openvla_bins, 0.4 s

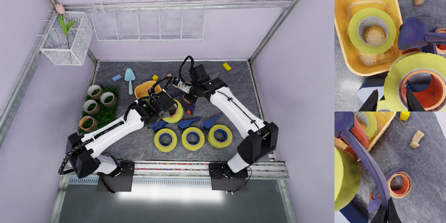R 103 -97 772, -29 -1 96, 45 -89 12, 4. L -36 -1 753, 10 -8 99, 95 -29 -12, 41. Camera 851, -3 -38 -93

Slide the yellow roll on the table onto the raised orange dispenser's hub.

129 127 128 128 128 128 0 116 119 95 131 129 131 116
